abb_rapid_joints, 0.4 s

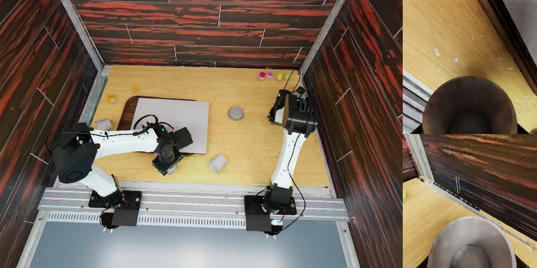R joints -11 135 68 45 38 14, 519 -507 31, 60 -74 -30, -77 -63 2, 60. L joints -57 88 52 -54 0 -107, 133 101 53, 0 1 -100, 76 -65 0, 58. Camera -190 -31 886, 50 1 -86, 3 -100 1
T_ROB_R: MoveAbsJ [-11.0,135.0,67.6,45.0,38.1,13.9], vmax, fine, tool0;
T_ROB_R: g_MoveTo 59.9;
T_ROB_L: MoveAbsJ [-57.4,87.7,51.9,-54.0,-0.5,-106.5], vmax, fine, tool0;
T_ROB_L: g_MoveTo 58.2;

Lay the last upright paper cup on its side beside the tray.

T_ROB_R: MoveAbsJ [-11.1,133.0,67.5,41.7,37.5,12.5], vmax, fine, tool0;
T_ROB_R: g_MoveTo 57.7;
T_ROB_L: MoveAbsJ [-57.2,90.1,48.2,-47.1,-0.3,-105.8], vmax, fine, tool0;
T_ROB_L: g_MoveTo 54.8;
